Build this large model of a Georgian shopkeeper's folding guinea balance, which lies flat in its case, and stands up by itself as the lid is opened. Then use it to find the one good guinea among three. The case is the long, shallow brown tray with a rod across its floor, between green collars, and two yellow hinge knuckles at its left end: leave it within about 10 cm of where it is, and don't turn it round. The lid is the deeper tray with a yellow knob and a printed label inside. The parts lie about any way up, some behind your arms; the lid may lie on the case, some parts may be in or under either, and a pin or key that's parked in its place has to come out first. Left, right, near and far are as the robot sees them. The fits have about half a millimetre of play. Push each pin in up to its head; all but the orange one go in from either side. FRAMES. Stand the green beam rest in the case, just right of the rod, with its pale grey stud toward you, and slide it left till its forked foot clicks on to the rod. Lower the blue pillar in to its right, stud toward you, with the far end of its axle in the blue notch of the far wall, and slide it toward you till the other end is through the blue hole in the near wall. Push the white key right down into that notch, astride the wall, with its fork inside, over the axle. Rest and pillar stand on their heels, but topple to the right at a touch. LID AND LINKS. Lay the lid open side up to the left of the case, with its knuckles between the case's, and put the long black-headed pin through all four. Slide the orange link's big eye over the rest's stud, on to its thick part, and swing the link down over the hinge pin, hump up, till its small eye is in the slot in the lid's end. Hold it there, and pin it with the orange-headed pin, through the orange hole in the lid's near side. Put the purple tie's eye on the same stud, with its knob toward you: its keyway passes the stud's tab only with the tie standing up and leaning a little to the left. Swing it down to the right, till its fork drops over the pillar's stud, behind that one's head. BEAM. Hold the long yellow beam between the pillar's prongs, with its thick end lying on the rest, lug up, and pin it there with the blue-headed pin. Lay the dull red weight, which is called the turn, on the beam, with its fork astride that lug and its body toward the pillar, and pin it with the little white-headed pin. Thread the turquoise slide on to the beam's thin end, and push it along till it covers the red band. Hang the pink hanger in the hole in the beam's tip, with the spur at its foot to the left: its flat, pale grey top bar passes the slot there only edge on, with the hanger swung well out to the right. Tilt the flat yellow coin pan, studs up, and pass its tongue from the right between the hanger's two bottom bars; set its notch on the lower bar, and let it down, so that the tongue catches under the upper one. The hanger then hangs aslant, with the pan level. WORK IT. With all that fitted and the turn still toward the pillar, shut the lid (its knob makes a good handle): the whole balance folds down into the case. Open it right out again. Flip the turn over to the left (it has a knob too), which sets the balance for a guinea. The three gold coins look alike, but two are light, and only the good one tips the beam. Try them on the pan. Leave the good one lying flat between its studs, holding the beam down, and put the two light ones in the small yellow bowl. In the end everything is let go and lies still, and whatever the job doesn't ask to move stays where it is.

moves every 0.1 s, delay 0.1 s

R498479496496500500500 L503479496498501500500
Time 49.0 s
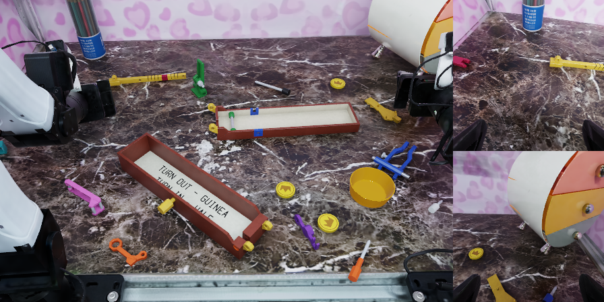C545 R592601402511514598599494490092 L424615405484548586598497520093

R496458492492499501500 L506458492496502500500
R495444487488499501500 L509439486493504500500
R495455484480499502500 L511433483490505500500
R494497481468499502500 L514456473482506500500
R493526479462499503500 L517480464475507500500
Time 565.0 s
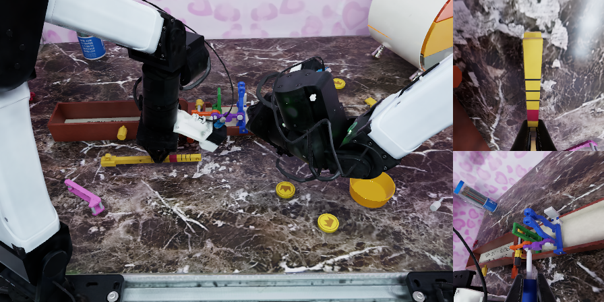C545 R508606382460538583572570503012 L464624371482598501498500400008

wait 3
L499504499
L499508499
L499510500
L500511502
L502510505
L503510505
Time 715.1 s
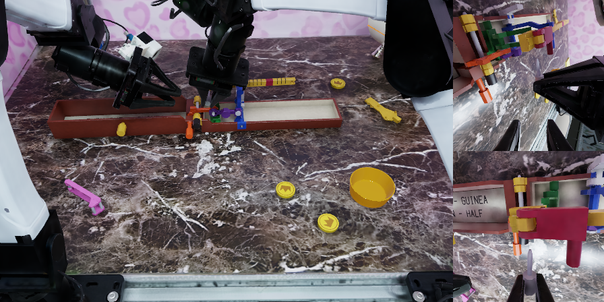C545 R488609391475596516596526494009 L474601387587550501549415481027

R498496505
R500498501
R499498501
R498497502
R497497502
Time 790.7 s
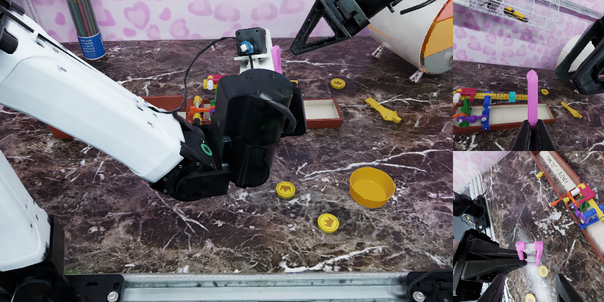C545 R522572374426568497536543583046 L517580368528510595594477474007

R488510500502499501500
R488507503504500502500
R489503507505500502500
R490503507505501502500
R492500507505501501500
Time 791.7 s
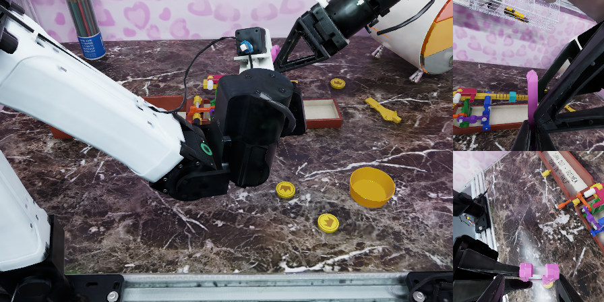C545 R515578372425566494532544584046 L517580368528510595594477475007

R496502507503502499500
R497501507504502499500
R498500507504501499500
R499499507504501500500
R500499507503501500495
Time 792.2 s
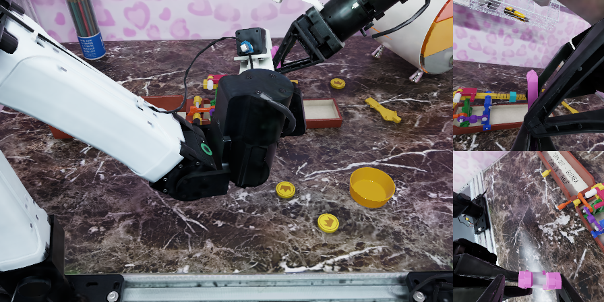C545 R514579372426567494533544584046 L517580368528510595594478475007

R500499507503501500495
R500499506503501500490
R500499505503501500490
R500498503502501500490
R501498502501501500490
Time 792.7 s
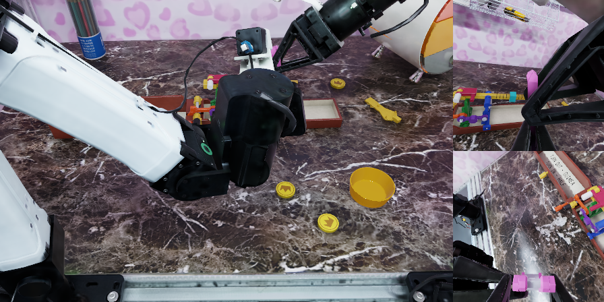C545 R514579374426567497533541585031 L517580368528510595594478475007

R501499500500501500490
R500498499500500500490
R500498499500500501490
R500498499500500501495
R500498499500500500495
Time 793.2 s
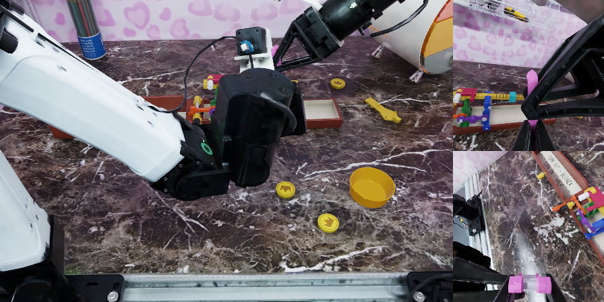C545 R514579374426567497534541585026 L517580368528510595594478475007

R500498499500500500495
R500498499500500500505
R500498499
R500498499
R500498499
R500498499
hold
R500498499
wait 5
L500500500500500500514
L500500500500500500513
L498499491500500500509
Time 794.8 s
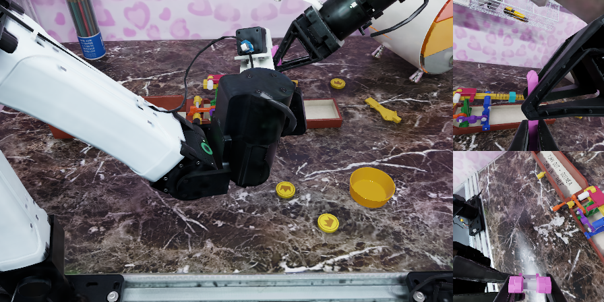C545 R515579374426568497535541584026 L517580368528510595594477474019

L497499484
L495498481
L492498480
L489500483
L489502485
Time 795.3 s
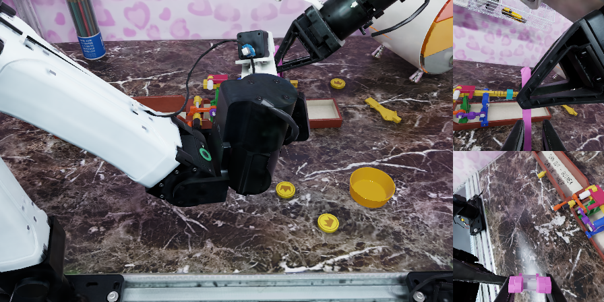C545 R515579374426568497535541584026 L517578363530509595593476473019

L489503487
L489503488
L489503489
L490503488
L490503490
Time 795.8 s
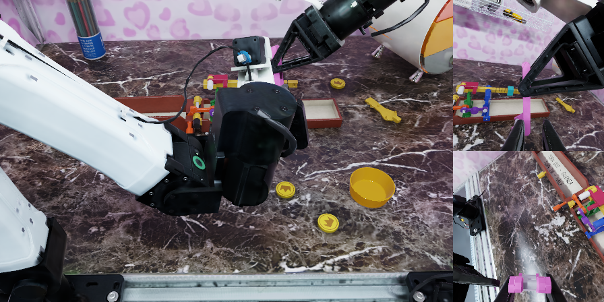C545 R514578374426567497534541584026 L516578359529509595593476474019

L491503493
L491503496
L492504497
L493504496
L493504496
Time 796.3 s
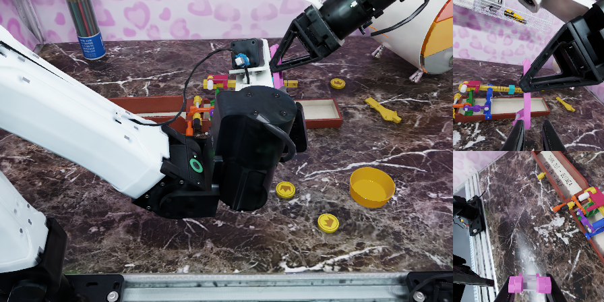C545 R514578374426567498534541585026 L515578358529510595594477474019

L494503497
L496501499
hold
hold
hold
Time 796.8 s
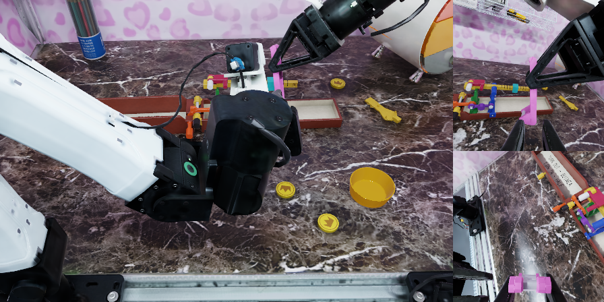C545 R514578374426567498534541585026 L513579357528510596594478475019

hold
R506489506501498496500 L500507506500502507500
R512477513503495492500 L499513513501503515500
R513480513502496491500 L500512512501503515500
R521498514501494484500 L502515516502504519500
R528514512498492478500 L505519517502505522500
R532521519499490474500 L505524521503506526500
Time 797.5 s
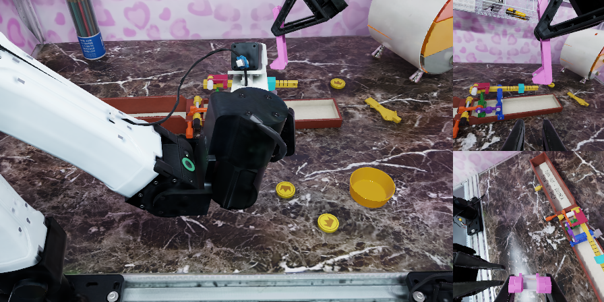C545 R516566381430572500530529591026 L512582361527513595596492473019

R536526520500489472500 L506526522504507527500
R538536517500488471500 L507524521504508527500
R539541515501488470500 L508520521504509526500
R538548515501488471500 L508518521504509525500
R537550517501488472500 L508517520505508523500
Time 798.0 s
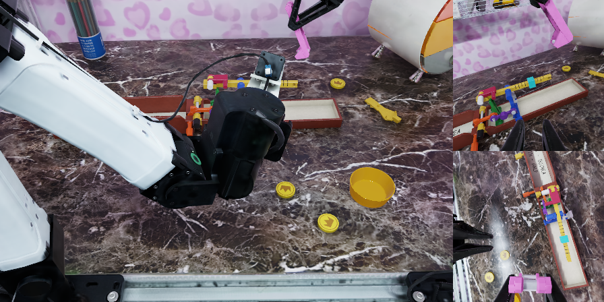C545 R525572392452588500524513596026 L512592370527519594591526468019

R531543514500491478500 L509513516504507518500
R529544515500492480500 L509511514504507516500
R528545515501492480500 L508508515504507515500
R528550516501492480500 L508508517504506514500
R526558517500492481500 L508509518504506515500
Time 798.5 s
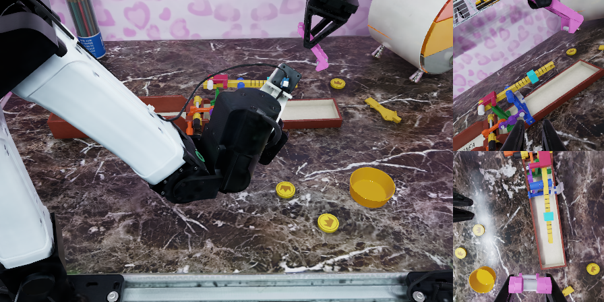C545 R533584398472596502515503599026 L511598375528523593580548464019

R525561517500493482500 L509508517504506514500
R524561518501493483500 L510505518505506513500
R520547514500495486500 L511500515504505509500
R519547513500496487500 L511501515504505509500
R518549511500496488500 L510501516504505509500
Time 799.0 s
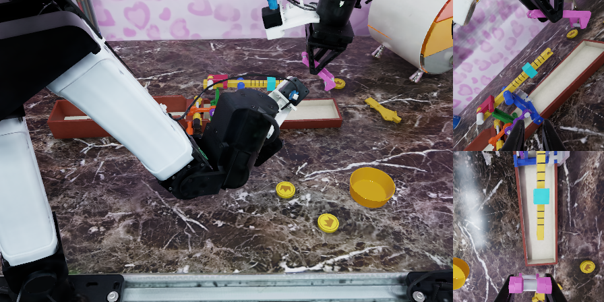C545 R538599403485599504508497600026 L512603379528527592568563462019

R519554508499497488500 L509504517504504510500
R518551507498497489500 L508504516504504509500
R515538505498498491500 L509504517504505511500
R513526502497499493500 L509505519505505512500
R512518498496500494500 L509505520505505512500
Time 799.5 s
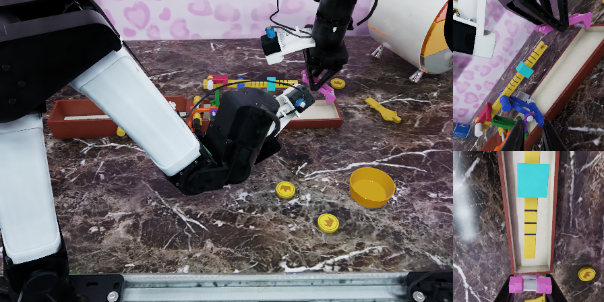C545 R540610407492599507504493600026 L511607383526529592554574461019

R512518495495500494500 L509503515504504508500
R512518494495500494500 L508500513504504506500
R512518494494500495500 L509498513504503505500
R511516494494501495500 L508500515504503505500
R509512495495501497500 L508502515503503505500
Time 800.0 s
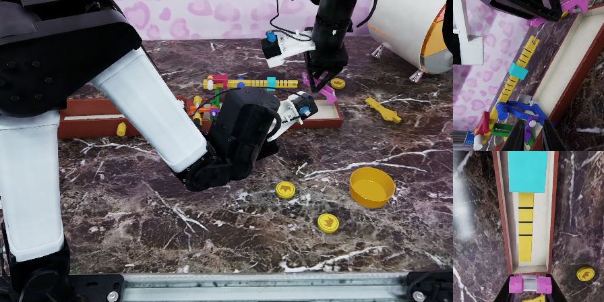C545 R542613407494600506504495600026 L512610386525530592543582461019

R506506494497500498500 L507502514503503505500
R502500495 L507501514503503505500
R500498497 L507499512503503503500
R499496499 L507498510503502501500
R499496500 L507497508502502499500
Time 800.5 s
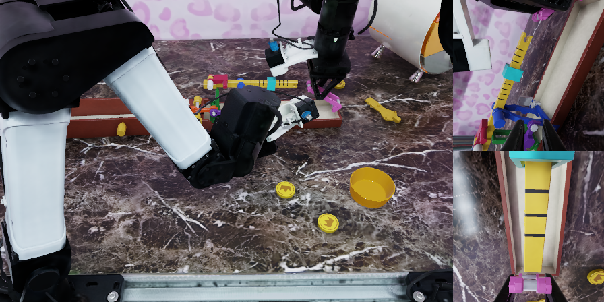C545 R543615405497600502504498600026 L512612388524532592535585461019

R499496500 L507496508502501497500
R499496500 L507496508502501497500
R499496500 L507496508502501497500
R499496501 L506497506502501497500
R499496501 L503498503
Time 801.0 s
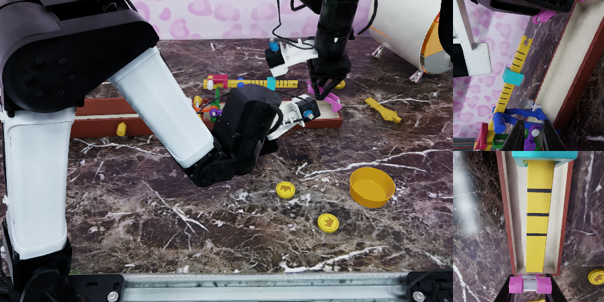C545 R543615405497600502504498600026 L513611390525530592535586462019

R499496500 L502498501
R499496501
R499497501
R500497501
R499497501
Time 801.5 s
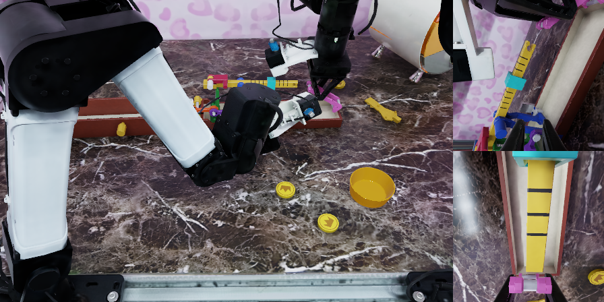C545 R543615405497600502504498600026 L514611390526529592537585463019

R499497500
R499498500
hold
hold
hold
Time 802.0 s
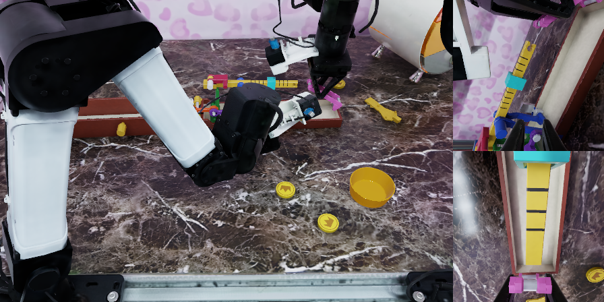C545 R543614405496600503504497600026 L514611390526529592537585463019

hold
R496500500
R493500499499500499500
R493500500
R491500500
R490503499
R491506499498502498500
R490507500497502497500
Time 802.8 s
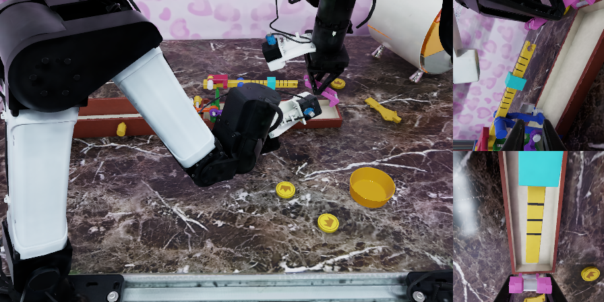C545 R541611406496600504502496600026 L514611390526529592537585463019

R493509500497502497500
R496513499497502497500
R500515497496502497500
R501515498496502497500
R500515498496502497500
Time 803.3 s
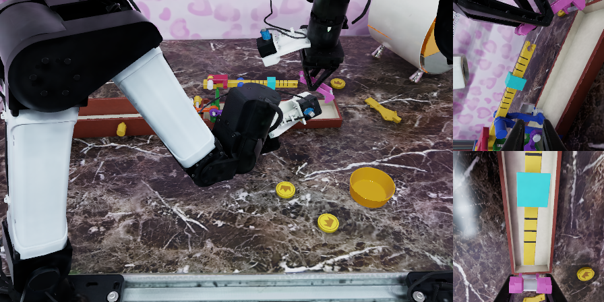C545 R539610406495600505503495600026 L514611390526529592537585463019

R500515499496502497500
R500513499497501497500
R500508500
hold
R499498501
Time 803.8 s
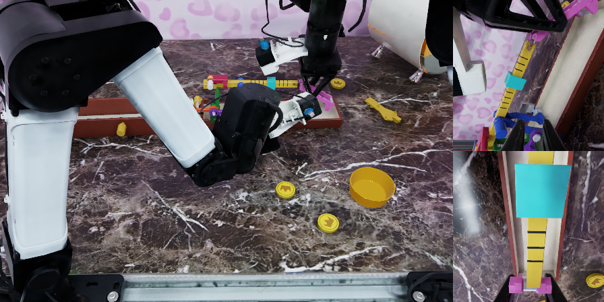C545 R539614405498600501504499600026 L514611390526529592536585463019

R499498501
hold
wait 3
R501500500499501500500
hold
R499501500
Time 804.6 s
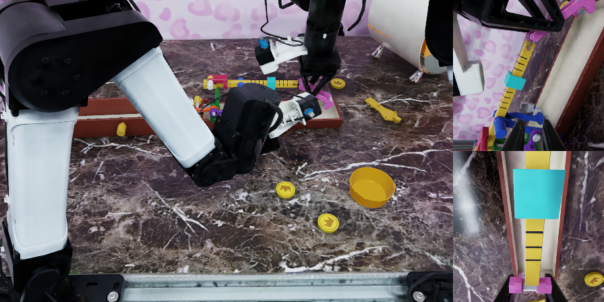C545 R539613406498600502504498600026 L514611390526529592536585463019

R498502499
R497503499
R496502500
R496502500
R496502500
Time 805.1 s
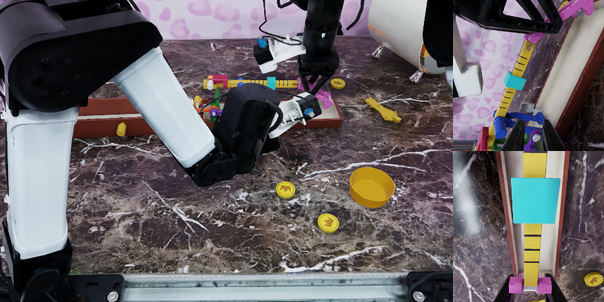C545 R538613406498600501505499600026 L514611390526529592536585463019

R496502499
R496502499
R496501499
R496501500
R496501500
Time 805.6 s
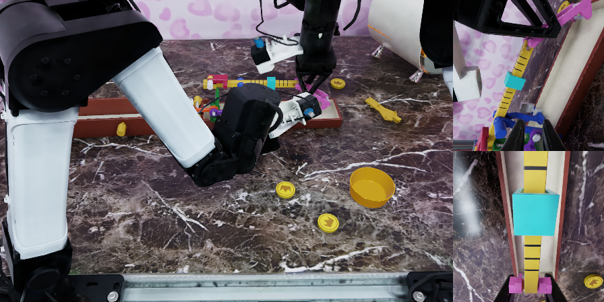C545 R537613406499600501505499600026 L514611390526529592536585463019

R496502500
R496502499
R496502500
R497502500
R498501500
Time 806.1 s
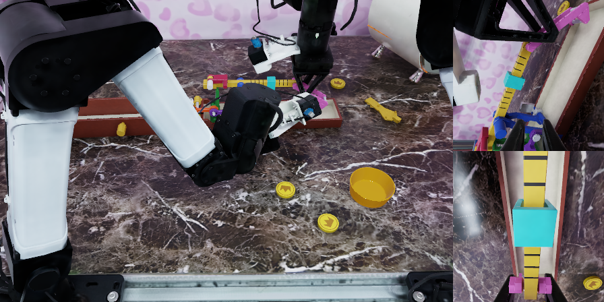C545 R536613406499600501505499600026 L514611390526529592536585463019

R499501500
hold
R499502500
R499502499
hold
